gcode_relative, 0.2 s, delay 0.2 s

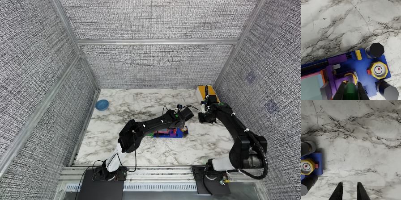R 302 -304 134, 26 0 -97, 0 -100 0, 20. L 298 -124 123, 48 -17 -86, -29 -96 3, 16. Camera -138 52 897, 64 0 -77, 0 -100 -1

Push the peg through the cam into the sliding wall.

T1 G91 G1 X0.0 Y0.0 Z0.0 A0.0 B0.0 C0.0 S20.8
T2 G91 G1 X0.5 Y-0.2 Z6.9 A1.0 B0.7 C0.0 S10.1
